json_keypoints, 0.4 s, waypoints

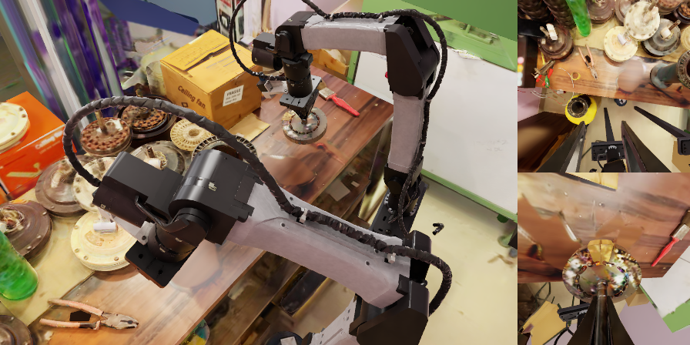R 289 -293 141, -12 -19 -97, 0 -98 20, 12. L 276 271 310, 46 -3 -89, -3 -100 2, 47. Camera -11 487 879, 31 -57 -76, -87 -48 0
{"right": {"points": [303.7, -269.5, 257.5, 288.9, -276.8, 137.5, 288.8, -308.6, 143.8]}, "left": {"points": [221.5, 274.4, 416.9, 275.1, 237.4, 310.7, 277.4, 304.0, 309.6]}}

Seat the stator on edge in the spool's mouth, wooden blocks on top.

{"right": {"points": [260.5, -244.7, 357.8, 283.6, -261.7, 240.9, 282.1, -281.2, 245.1]}, "left": {"points": [221.5, 274.1, 417.0, 275.1, 237.2, 310.8, 277.4, 303.8, 309.7]}}
